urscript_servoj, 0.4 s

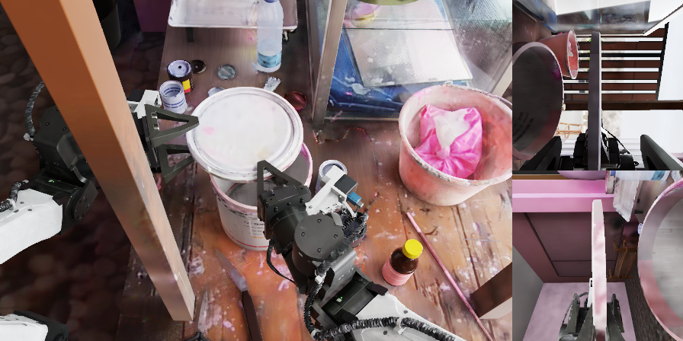R joints 54 83 43 39 19 90, 307 20 279, 82 57 -2, -1 -1 -100, 7. L joints -5 75 37 37 57 -90, 335 140 286, 48 -88 0, 1 1 100, 72. Camera -65 -57 865, 53 13 -84, 23 -97 0
servoj([0.9478, 1.4425, 0.7549, 0.6743, 0.3379, 1.5740]) # right
rq_move(236) # right
servoj([-0.0857, 1.3056, 0.6528, 0.6466, 0.9886, -1.5785]) # left
rq_move(60) # left

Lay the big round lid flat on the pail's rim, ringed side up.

rq_move(255) # right
servoj([-0.0887, 1.3056, 0.6528, 0.6466, 0.9871, -1.5785]) # left
rq_move(70) # left
